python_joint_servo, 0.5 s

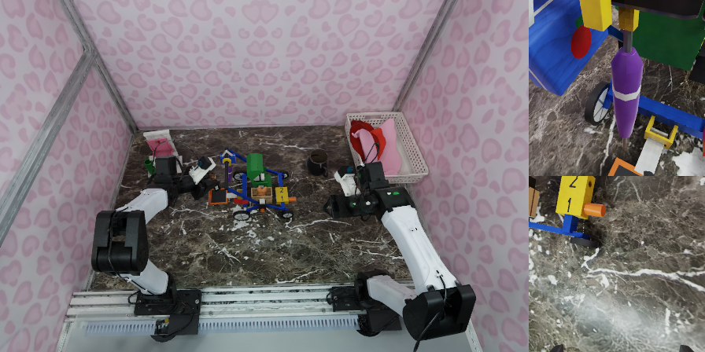R joints 8 61 56 -59 -19 2, 234 -218 185, 36 38 -85, 23 -92 -31, 67. L joints -1 90 48 -2 45 39, 380 178 135, 49 -72 -49, -85 -53 -7, 35. Camera -178 11 986, 55 -1 -83, -2 -100 0
right.servo_j([0.132, 1.061, 0.973, -1.035, -0.326, 0.033])
right.gripper.move(0.067)
left.servo_j([-0.020, 1.572, 0.843, -0.029, 0.791, 0.687])
left.gripper.move(0.035)

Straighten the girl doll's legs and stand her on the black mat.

left.servo_j([-0.023, 1.599, 0.825, -0.046, 0.792, 0.682])
left.gripper.move(0.000)
